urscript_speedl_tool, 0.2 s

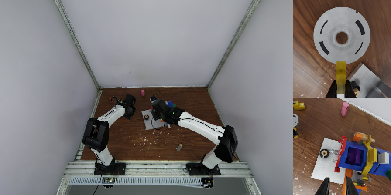R 56 692 456, -21 70 68, 89 -15 42, 26. L -137 819 512, 8 92 38, 51 -37 78, 13. Camera 910, -1 77 64, 100 2 0

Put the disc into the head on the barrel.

speedl(in_tool([-0.001, 0.001, -0.001, 0.00, 0.00, 0.00]), a=5) # right
rq_move(185) # right
speedl(in_tool([-0.033, 0.090, -0.037, -0.64, -0.26, -0.18]), a=5) # left
rq_move(254) # left
